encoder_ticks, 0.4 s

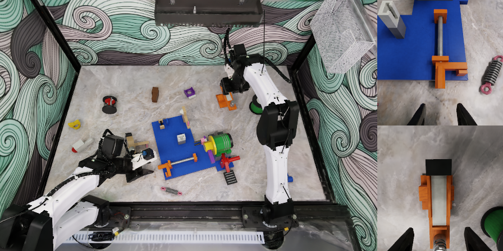R joints 12 136 127 -67 0 -1, 510 -193 105, 25 6 -97, 23 -97 0, 60. L joints -16 61 20 -20 37 47, 176 144 64, 20 -68 -70, -96 -28 0, 38. Camera -90 0 890, 48 -1 -88, 0 -100 1
2188,3600,3498,1286,2046,2034,60,1863,2740,2273,1817,2466,2580,38

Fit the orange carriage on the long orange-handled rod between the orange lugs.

2187,3626,3482,1326,2044,2032,60,1800,2811,2260,1960,2423,2507,39
